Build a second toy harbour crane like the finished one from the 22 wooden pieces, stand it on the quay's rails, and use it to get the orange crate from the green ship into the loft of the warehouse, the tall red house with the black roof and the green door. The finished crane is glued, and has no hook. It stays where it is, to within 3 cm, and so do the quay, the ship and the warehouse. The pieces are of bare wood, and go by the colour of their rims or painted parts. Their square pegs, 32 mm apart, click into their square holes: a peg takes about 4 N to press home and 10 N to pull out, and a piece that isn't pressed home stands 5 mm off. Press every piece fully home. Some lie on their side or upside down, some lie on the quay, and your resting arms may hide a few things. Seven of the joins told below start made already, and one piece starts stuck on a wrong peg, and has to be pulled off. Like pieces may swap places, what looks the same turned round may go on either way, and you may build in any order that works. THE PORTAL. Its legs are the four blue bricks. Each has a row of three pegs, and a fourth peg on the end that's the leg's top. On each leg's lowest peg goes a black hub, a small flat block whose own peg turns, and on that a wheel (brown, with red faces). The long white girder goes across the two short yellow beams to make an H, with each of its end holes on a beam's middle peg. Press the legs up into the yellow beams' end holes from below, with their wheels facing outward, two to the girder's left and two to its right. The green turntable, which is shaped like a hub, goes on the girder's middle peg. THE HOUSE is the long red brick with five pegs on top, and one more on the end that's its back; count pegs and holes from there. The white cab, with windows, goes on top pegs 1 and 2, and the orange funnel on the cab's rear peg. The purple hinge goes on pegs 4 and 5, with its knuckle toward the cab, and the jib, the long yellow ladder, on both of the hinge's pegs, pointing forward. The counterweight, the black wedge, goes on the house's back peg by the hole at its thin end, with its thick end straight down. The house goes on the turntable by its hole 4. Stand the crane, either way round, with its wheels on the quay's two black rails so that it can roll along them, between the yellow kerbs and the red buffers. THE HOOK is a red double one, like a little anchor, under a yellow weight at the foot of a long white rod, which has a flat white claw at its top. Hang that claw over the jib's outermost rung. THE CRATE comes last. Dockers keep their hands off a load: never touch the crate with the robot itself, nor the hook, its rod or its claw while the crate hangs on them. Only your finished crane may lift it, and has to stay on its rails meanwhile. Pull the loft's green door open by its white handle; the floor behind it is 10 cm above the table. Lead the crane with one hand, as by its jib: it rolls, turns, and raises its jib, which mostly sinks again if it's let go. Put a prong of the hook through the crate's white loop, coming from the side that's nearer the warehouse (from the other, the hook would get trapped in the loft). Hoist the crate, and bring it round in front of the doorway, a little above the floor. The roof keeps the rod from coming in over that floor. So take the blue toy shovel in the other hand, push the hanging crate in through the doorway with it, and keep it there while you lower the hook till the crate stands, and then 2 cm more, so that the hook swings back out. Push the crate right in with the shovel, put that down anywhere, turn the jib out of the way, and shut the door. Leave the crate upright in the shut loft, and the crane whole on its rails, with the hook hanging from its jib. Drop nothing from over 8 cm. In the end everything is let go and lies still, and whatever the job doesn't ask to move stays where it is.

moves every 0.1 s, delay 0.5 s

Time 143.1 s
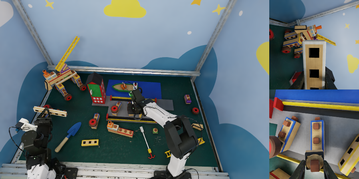C551 R504710371472586543596523517030 L390674347481496598525403501031

R504503496
R504503496
R504503496
R504503496
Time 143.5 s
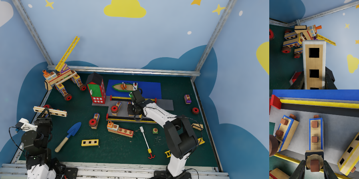C551 R504711370473586542596522516030 L390674347481496598525403501031

R504503496
R503501497
R502499499
R501497500
R501497500
R500497500
R500497500
R501497500
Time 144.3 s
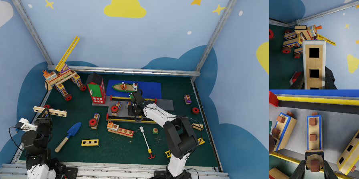C551 R505713369474587541596522516030 L390674347481496598525403501031

R500497500
R500497500
R500497500
R500497500
R501497500501501500490
R501497500
R501499500
R501501500
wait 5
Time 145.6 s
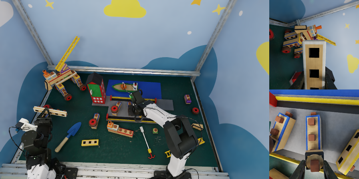C551 R505713369474587542597521515030 L390674347481496598525403501031

hold
R498498501
R496496503501500500490
R494495504
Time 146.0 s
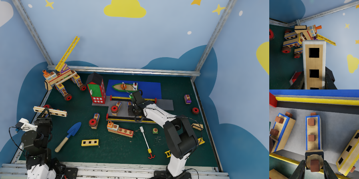C551 R505713369474587542596521515030 L390674347481496598525403501031

R491494506502500501490
R492494506
R492494506
R493494506
R493494506
R493494506
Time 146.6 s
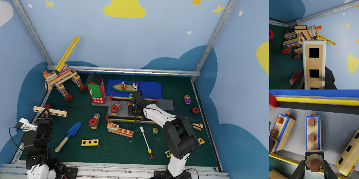C551 R505713369475587543597521515030 L390674347481496598525403501031

R493494506
R493494506
R494495506
R497498504
R499502502
R500504500
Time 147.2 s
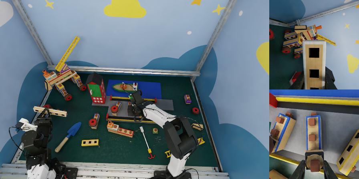C551 R505713369475587543597521515030 L390674347481496598525403501031

R500504501
R500504500
R500504500
R500504500
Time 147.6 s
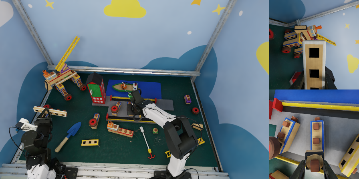C551 R503711371473585545596522516030 L390674347481496598525403501031

R500504500
R500504500
R500504501
R500504501
R500506500498499500490
R501508499
R502509497497500499490
R503511496496500498490
R503511496496500498490
R504511496496500498490
R504509496497500498490
R504508496497500498490
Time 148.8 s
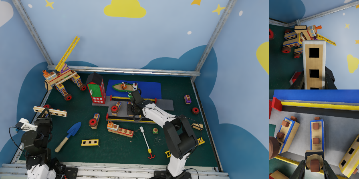C551 R503711370473585545596522516030 L390674347481496598525403501031

R504508496497500498490
R504508496497500498490
R504508496497500498490
R504508496497500498490
R504508496497500498490
R504508496497500498490
R503508495497500498490
R503508495497500498490
R503508495497500498490
R503508496497500498490
R503508495497500498490
R503507495497500498490
R505502498499501500490
R507496500501502501490
R509497498
R511498496500502500490
R511499495
R509498495
R507497495
R504495497
R502496497
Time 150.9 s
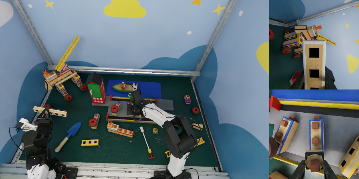C551 R504712370474586544596521515030 L390674347481496598525403501031

R502496497
R502495497
R502495497
R502496497
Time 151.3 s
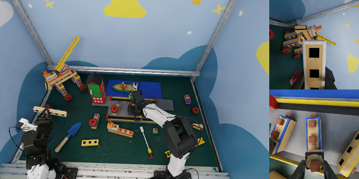C551 R505713370475587543597521514030 L390674347481496598525403501031

R502495498
R502495497
R502495498
R502495497
R502496498
R502495497
R502495498
R502496497
R502495497
R499494499501499501490
R496493500
R493492501502499501490
R492491503502499501490
R492491504503499502490
R493491504503499502490
R494491504503499502490
R496493503503500502490
R499495503502500501490
R499495503
R499495503
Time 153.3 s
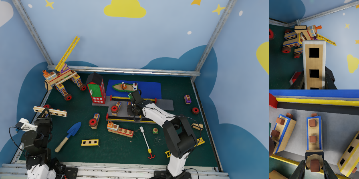C551 R504713370475587542597521515030 L390674347481496598525403501031

R499495503
R498495503
R498495503
R498495503
R498495503
R498495503
R498495503
R498495503
R498495503
R498495503
R498495503
R498495502
R495491504503500502490
R491487506504499503490
R491487506504499503490
R492489505504499502490
R497494502
R500497502501501501490
R500497502
R500497502
R500497501
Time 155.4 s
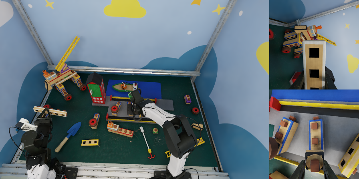C551 R503711371474586544596521515030 L390674347481496598525403501031

R500497501
R499497501
R499497501
R499497501
R499497501
R500497501
R500497501
R500497501
R499497501
R499497501
R503501500
R506503499499501500490
R507506497
R510508496498501498490
R509508496
R508508495
R503505496499500499490
R499501496500499500490
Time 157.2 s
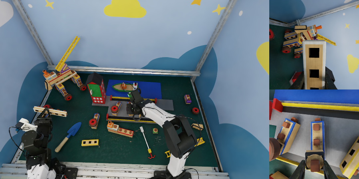C551 R503711371473585545596522515030 L390674347481496598525403501031

R499501496
R500502497
R501502497
R501502497
R502502497
R502502497
R502502497
R502502497
R502502497
R502502497
R502501497
R501500498
R500498499
R500498499
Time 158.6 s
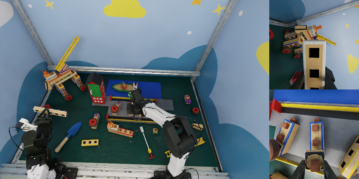C551 R503711372474585545596522515030 L390674347481496598525403501031

R500498499
R500498499
R500498500
R500498500
